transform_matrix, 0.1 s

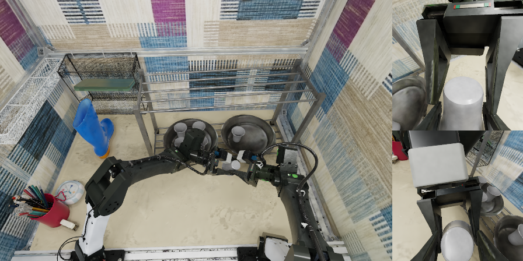R 269 -208 207, 47 81 -35, 88 -43 21, 49. L 279 -200 179, -19 -94 -28, -93 27 -27, 51. Camera -111 -64 885, 63 0 -78, -2 -100 -1
right matrix: -0.020 0.881 0.473 0.269 0.402 -0.427 0.810 -0.208 0.915 0.207 -0.345 0.207; gripper: 0.049
left matrix: -0.328 -0.925 -0.191 0.279 -0.207 0.267 -0.941 -0.200 0.922 -0.270 -0.279 0.179; gripper: 0.051

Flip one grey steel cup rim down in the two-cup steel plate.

right matrix: -0.021 0.880 0.474 0.269 0.403 -0.426 0.810 -0.208 0.915 0.209 -0.346 0.207; gripper: 0.036
left matrix: -0.329 -0.925 -0.191 0.279 -0.207 0.267 -0.941 -0.200 0.921 -0.270 -0.279 0.179; gripper: 0.044
